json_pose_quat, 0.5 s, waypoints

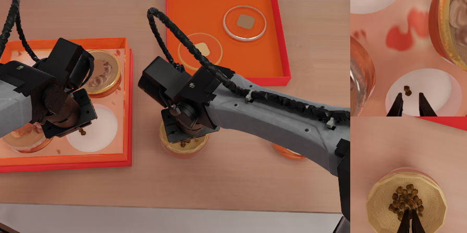R 253 -25 60, 19 4 -98, 24 -97 1, 6. L 266 209 66, 19 3 -98, 42 -91 5, 24. Camera -4 0 725, 39 0 -92, 0 -100 0
{"right": {"position": [0.253, -0.025, 0.060], "rotation": [0.008, -0.988, -0.122, -0.096], "gripper": 0.006}, "left": {"position": [0.266, 0.209, 0.066], "rotation": [0.006, 0.972, 0.215, 0.099], "gripper": 0.024}}

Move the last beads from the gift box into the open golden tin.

{"right": {"position": [0.252, -0.033, 0.080], "rotation": [0.007, -0.986, -0.134, -0.098], "gripper": 0.018}, "left": {"position": [0.262, 0.211, 0.039], "rotation": [-0.021, 0.975, 0.215, 0.054], "gripper": 0.025}}
